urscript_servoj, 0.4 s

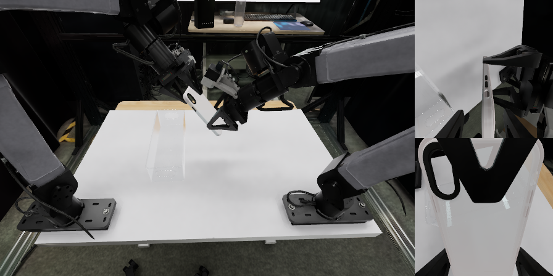R joints 39 70 43 -19 -26 -25, 204 -40 153, 19 73 -66, 96 -26 -2, 74. L joints -36 94 84 -63 38 -27, 225 20 210, -18 -62 -76, -19 -74 65, 47. Camera -204 -3 473, 71 -3 -70, -3 -100 1
servoj([0.6886, 1.2212, 0.7448, -0.3392, -0.4504, -0.4349]) # right
rq_move(50) # right
servoj([-0.6346, 1.6464, 1.4714, -1.0945, 0.6659, -0.4776]) # left
rq_move(125) # left

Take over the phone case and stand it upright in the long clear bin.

rq_move(163) # right
servoj([-0.6494, 1.6560, 1.4685, -1.0735, 0.6658, -0.5079]) # left
rq_move(251) # left
